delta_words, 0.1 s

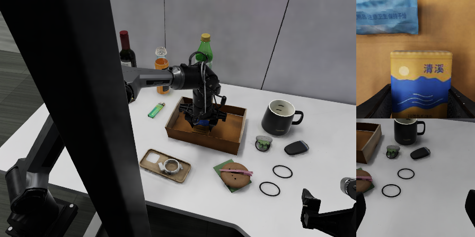R 288 434 229, 17 51 84, 98 -4 -18, 99. L 78 605 583, 6 98 17, 95 0 -31, 50. Camera 653, 0 70 71, 100 0 0

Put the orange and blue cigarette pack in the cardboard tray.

R right 0 L left 1 down 17 near 1 tipaway 0 close 3
